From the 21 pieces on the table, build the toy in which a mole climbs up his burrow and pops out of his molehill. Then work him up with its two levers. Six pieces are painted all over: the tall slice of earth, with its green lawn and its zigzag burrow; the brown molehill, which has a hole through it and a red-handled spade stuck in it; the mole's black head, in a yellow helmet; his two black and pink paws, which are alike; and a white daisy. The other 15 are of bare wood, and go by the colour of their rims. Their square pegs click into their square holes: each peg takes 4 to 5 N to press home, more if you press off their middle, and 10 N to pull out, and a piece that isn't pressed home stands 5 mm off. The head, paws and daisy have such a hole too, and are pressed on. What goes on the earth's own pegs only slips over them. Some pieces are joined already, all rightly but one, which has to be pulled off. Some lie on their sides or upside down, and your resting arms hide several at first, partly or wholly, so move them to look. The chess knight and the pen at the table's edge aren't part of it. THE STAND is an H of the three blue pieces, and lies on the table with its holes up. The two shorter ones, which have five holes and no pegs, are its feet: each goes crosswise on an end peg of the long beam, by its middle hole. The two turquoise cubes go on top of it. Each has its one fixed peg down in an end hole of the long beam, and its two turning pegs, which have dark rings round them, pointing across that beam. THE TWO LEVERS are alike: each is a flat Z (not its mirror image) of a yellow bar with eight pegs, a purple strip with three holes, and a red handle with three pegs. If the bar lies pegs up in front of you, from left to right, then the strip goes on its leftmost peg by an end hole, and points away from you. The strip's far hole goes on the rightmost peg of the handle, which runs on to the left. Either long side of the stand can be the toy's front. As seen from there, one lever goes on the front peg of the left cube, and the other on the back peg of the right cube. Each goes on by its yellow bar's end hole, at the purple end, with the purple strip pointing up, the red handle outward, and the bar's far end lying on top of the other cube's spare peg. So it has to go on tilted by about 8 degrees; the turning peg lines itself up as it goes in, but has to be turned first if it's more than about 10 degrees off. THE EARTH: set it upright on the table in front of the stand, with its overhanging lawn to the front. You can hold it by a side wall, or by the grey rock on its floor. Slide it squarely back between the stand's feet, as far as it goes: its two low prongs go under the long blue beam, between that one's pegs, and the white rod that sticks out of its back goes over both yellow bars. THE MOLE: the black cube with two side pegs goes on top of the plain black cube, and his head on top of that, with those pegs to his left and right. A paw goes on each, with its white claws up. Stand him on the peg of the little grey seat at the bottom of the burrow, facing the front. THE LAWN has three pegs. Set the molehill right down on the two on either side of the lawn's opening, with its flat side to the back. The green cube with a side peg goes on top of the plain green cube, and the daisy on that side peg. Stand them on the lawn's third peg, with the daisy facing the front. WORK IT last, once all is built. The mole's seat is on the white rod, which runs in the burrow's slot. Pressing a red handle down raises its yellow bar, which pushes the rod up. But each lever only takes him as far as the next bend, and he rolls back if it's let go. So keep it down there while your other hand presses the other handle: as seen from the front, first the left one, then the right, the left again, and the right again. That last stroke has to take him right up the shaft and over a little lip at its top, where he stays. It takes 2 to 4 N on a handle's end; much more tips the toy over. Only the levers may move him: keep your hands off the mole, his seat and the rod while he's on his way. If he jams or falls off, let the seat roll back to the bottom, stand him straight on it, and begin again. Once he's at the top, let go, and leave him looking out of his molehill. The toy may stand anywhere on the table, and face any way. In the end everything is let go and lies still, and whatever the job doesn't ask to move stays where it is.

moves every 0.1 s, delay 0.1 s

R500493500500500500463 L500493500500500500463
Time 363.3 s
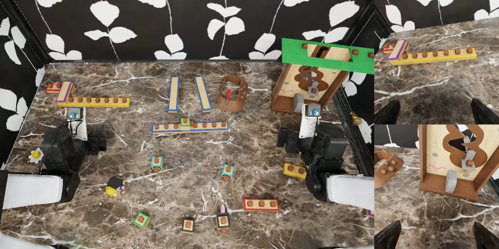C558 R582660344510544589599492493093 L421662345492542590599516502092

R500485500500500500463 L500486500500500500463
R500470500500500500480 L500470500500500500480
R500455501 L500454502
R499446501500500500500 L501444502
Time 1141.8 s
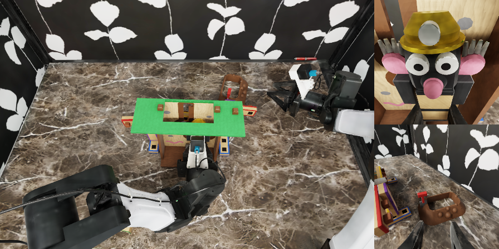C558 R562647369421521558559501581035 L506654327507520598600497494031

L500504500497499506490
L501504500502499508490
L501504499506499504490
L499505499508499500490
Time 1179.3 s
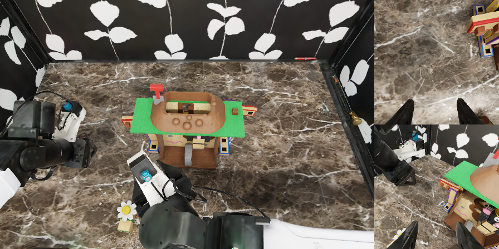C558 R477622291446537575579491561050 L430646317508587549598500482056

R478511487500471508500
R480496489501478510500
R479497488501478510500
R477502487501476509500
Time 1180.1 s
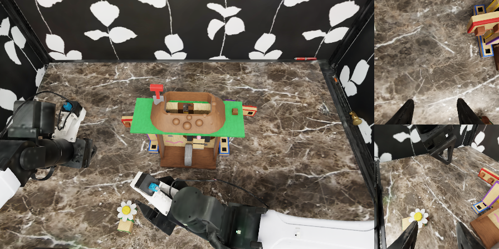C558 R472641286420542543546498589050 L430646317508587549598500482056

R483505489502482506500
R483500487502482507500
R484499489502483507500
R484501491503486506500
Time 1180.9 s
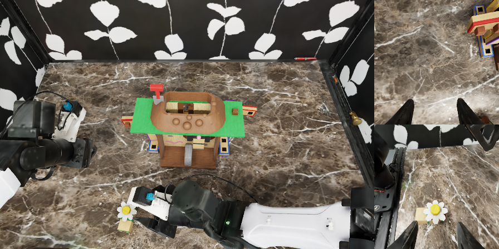C558 R468653280412544518521503598050 L430646317508587549598500482056

R488490502504497506500
R488490503504498505500
R487491504504499505500
R486490504504500505500
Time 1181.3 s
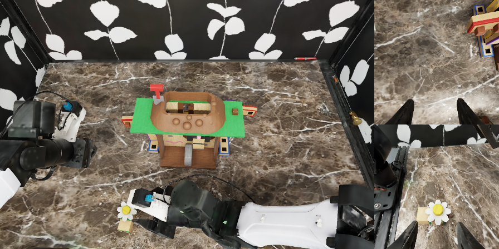C558 R467655280411544515518504598050 L430646317508587549598500482056

R487488505505500506500
R487484505505500507500
R487481505505500507500
R488482504505500506500
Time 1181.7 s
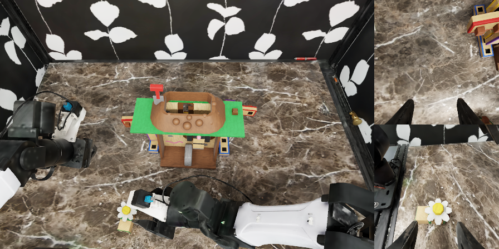C558 R466657280412544515518504598050 L430646317508587549598500482056

R489483504504500506500
R489483504504500506500
R489483504504500506500
R489483504504500505500
R489484504504500505500
R490484504504500505500
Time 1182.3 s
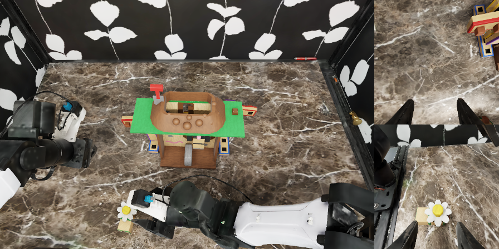C558 R466657280411543515518503598050 L430646317508587549598500482056

R490486504504500505500
R491486503504500505500
R491487503504500504500
R491487503503500504500
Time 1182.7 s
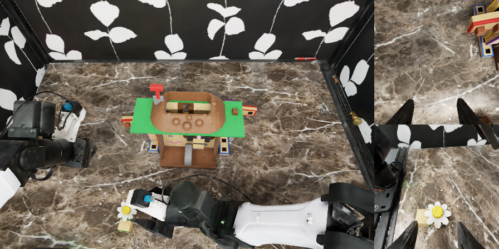C558 R466656280411542515518503598050 L430646317508587549598500482056

R492488504503500504500
R492488503503500504500
R492488503503500504500
R492488503503500504500
R492488503503500504500
R492488503503500503500
R492489503503500503500
R494492502502500502500
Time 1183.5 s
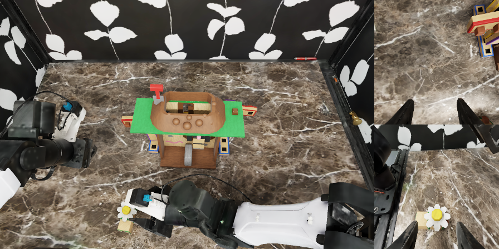C558 R465654281410541515518502598050 L430646317508587549598500482056

R497496502
R498497502
R498497501
R498497501
R497497501
R498497501
R497497501
R498497501
R498497501
R498497501
R498497501
R494502502502500501496
R490508503
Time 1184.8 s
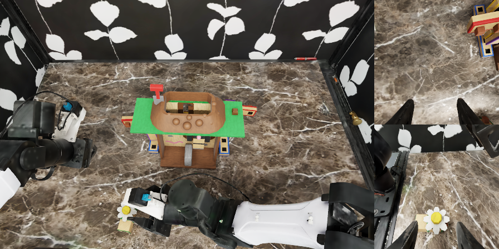C558 R464654281410540515517501598049 L430646317508587549598500482056

R486515503
R486516504502500501500
R488510503502500502500
R488505502503500503500
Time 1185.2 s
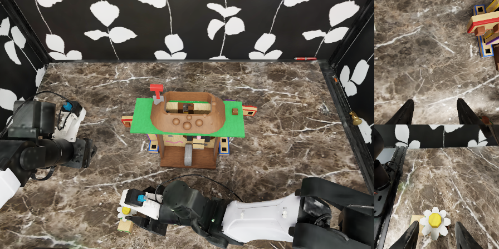C558 R461660282410541515517501599047 L430646317508587549598500482056

R489502501503500503500
R489503501502500503500
R492503501
R493503501
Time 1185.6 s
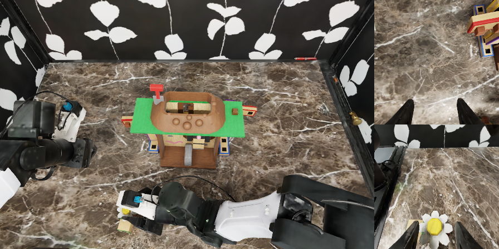C558 R458663283409540515516500599047 L430646317508587549598500482056

R493503501
R493504501
R494504500
R495504499
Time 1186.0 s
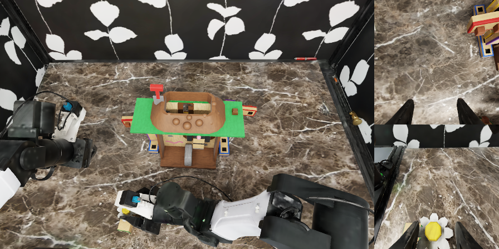C558 R457664283409539515516500599047 L430646317508587549598500482056

R496501499
R497500500
R498499500
R498499500
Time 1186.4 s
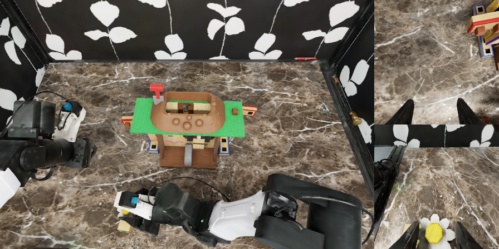C558 R456665283409539515516500599047 L430646317508587549598500482056

hold
hold
R499501500500501500460
R499501500500501500460
R499501499500501500474
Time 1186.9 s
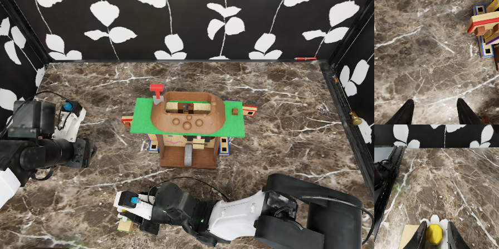C558 R456665283409538515516500599023 L430646317508587549598500482056

R499501499500501500482
R499501499500501500482
R499501499500500500482
R499493499
